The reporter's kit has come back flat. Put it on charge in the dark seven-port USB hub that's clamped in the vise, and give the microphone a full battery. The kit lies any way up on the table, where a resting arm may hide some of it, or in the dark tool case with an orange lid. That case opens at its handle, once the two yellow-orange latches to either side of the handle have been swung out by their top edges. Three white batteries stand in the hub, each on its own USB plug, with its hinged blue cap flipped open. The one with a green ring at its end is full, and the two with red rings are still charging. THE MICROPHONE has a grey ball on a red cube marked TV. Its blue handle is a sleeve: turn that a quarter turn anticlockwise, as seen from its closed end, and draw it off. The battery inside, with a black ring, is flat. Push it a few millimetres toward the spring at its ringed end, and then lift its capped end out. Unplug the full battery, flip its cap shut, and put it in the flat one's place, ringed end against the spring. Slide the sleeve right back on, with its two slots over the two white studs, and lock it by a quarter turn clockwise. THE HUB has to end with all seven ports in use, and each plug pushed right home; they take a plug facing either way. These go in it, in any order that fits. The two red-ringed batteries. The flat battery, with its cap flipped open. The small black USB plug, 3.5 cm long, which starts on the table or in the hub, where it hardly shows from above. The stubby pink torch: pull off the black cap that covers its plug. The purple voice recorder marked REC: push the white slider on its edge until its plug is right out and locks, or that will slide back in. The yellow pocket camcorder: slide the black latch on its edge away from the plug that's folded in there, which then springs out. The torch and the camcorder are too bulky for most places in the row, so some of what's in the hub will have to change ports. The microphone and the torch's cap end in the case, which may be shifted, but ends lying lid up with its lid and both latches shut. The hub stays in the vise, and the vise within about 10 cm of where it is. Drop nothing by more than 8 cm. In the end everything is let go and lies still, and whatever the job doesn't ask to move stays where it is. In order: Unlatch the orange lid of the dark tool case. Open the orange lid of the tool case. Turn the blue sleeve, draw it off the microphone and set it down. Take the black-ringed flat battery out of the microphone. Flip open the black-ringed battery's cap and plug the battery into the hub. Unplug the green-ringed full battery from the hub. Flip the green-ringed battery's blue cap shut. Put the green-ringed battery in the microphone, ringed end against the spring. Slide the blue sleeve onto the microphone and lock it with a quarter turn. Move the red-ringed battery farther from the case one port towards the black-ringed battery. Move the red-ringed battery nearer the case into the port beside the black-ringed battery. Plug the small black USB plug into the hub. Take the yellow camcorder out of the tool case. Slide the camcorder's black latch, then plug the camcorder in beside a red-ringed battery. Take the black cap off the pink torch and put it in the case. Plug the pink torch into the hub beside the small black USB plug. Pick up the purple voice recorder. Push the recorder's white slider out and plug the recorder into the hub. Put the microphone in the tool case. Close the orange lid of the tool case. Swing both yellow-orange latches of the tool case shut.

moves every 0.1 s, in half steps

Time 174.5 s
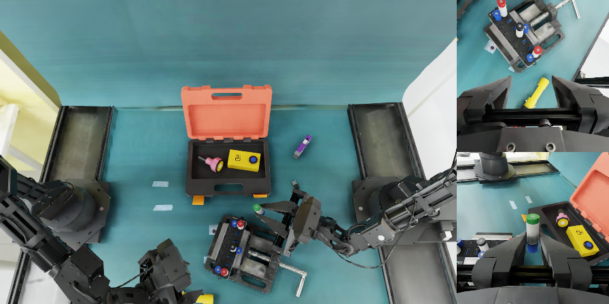C565 R516676292417532545544489589015 L477680255551583521551490415061

L452536470512528492500
L448540475512530492500
L453538479510526496500
L451542478510530496500
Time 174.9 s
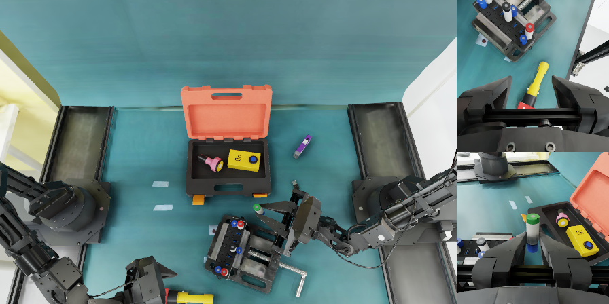C565 R516676292417532545544489589015 L469686249558580516536492407061

L447546481512532496500
L450546484510528497500
L449548488511528500500
L447554494511530500500
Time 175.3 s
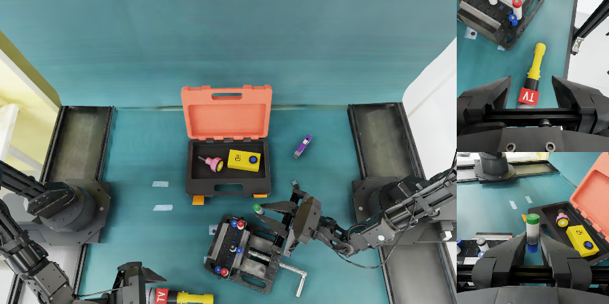C565 R516676292417532545544489589015 L460693245562578508518496402061

L448554496510528502500
L466538499508518501500
L473532504508514501500
L475534507507512503500
